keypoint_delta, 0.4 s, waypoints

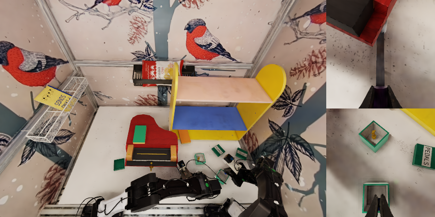R 366 778 237, -40 81 42, 71 -1 70, 6. L 132 824 212, -19 84 51, 90 -6 43, 18. Camera 875, 2 75 67, 100 -2 0

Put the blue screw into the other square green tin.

R499503498500500501491501493 L494500500469498494500493509
